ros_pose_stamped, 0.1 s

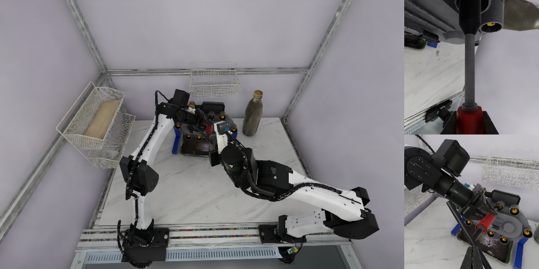R 239 7 423, 92 34 -22, 35 -94 1, 0. L 407 14 313, 16 -80 -58, 32 -51 80, 24. Camera -118 58 881, 64 -1 -77, -2 -100 0
right_pose: {position: {x: 0.2394, y: 0.0073, z: 0.4233}, orientation: {x: -0.768, y: -0.143, z: -0.615, w: 0.105}}
right_gripper: {position: 0.0000}
left_pose: {position: {x: 0.4074, y: 0.0137, z: 0.3133}, orientation: {x: 0.870, y: 0.182, z: -0.004, w: 0.458}}
left_gripper: {position: 0.0240}

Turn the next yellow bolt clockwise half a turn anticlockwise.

right_pose: {position: {x: 0.2394, y: 0.0073, z: 0.4233}, orientation: {x: -0.768, y: -0.142, z: -0.615, w: 0.105}}
left_pose: {position: {x: 0.4091, y: 0.0123, z: 0.3149}, orientation: {x: 0.869, y: 0.180, z: -0.004, w: 0.461}}
left_gripper: {position: 0.0000}
